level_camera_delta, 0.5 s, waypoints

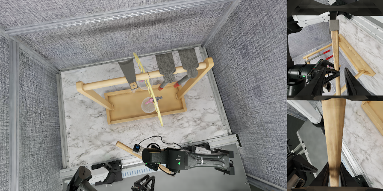R 7 875 -133, -48 85 -21, 33 40 86, 24. L 28 867 -219, 55 44 71, -52 84 -12, 47. Camera 1168, 0 97 23, 100 0 0

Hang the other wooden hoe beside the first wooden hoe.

R486480497500501512476 L498501503503499501501
